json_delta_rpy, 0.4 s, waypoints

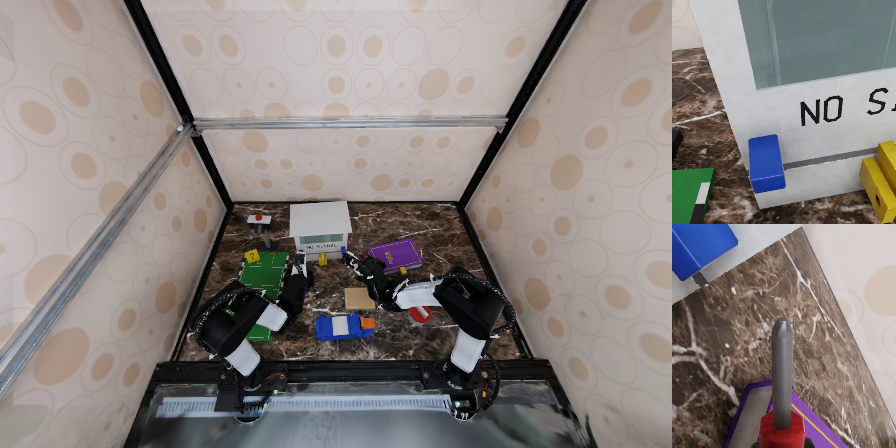R 373 -63 89, 92 5 -40, 37 -49 79, 15. L 342 177 91, 96 -4 -29, -6 -99 -8, 45. Camera -130 60 887, 64 -1 -76, -1 -100 0

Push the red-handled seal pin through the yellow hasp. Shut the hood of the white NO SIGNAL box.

{"right": {"position": {"x": 11.6, "y": 26.1, "z": -14.3}, "rotation": {"roll": -13.2, "pitch": -3.3, "yaw": 7.8}, "grip": 0.09}, "left": {"position": {"x": -8.1, "y": -7.2, "z": -5.1}, "rotation": {"roll": 7.8, "pitch": 8.5, "yaw": -14.3}}}
